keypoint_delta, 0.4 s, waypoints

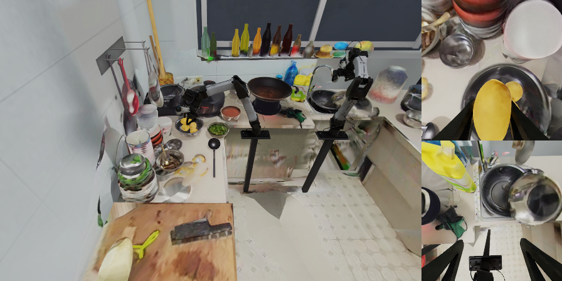R 935 710 1436, 2 89 45, 100 0 -4, 92. L -175 891 1182, -48 86 -18, -36 -1 93, 52. Camera 1019, 0 67 74, 100 1 0

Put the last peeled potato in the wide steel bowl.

R500500500499499500499500500 L456535526561515418559513514
